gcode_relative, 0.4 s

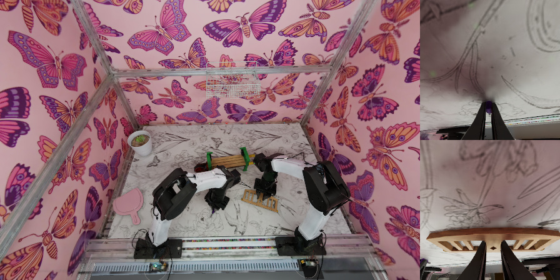R 213 -178 16, -28 11 -95, -37 -93 0, 23. L 163 57 17, -22 14 -97, -53 -85 0, 11. Camera -125 71 887, 64 0 -77, -2 -100 -2

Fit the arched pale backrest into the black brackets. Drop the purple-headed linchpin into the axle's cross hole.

T1 G91 G1 X5.6 Y4.0 Z26.2 A-0.8 B-3.2 C0.5 S0.0
T2 G91 G1 X-0.7 Y2.2 Z34.7 A0.1 B0.2 C0.0 S0.0
